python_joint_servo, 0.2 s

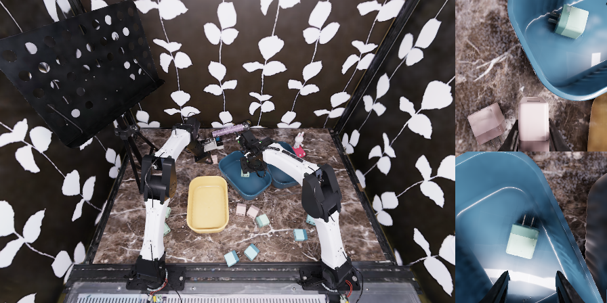R joints 34 125 108 -55 8 22, 421 -47 78, 31 4 -95, 19 -98 2, 50. L joints -10 133 119 -63 27 64, 481 140 68, 9 -48 -87, -97 -23 3, 29. Camera -129 59 867, 64 0 -77, 0 -100 1
right.servo_j([0.597, 2.185, 1.878, -0.967, 0.143, 0.376])
right.gripper.move(0.050)
left.servo_j([-0.169, 2.328, 2.073, -1.095, 0.478, 1.113])
left.gripper.move(0.029)

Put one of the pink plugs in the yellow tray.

right.servo_j([0.551, 1.854, 1.500, -0.799, 0.014, 0.029])
left.servo_j([-0.163, 1.987, 1.727, -0.854, 0.313, 0.618])
left.gripper.move(0.000)
